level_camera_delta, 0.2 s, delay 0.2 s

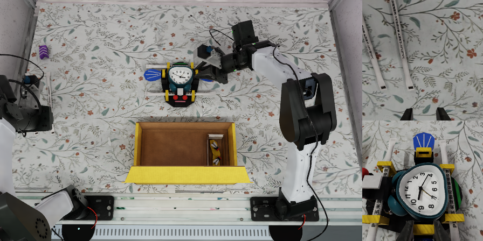R 64 802 430, -83 56 1, 2 0 100, 24. L -387 760 255, -1 95 32, 100 -1 4, 23. Camera 867, 1 95 31, 100 -1 0

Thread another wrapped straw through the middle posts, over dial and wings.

R500500500500500500491 L482512490502487502499
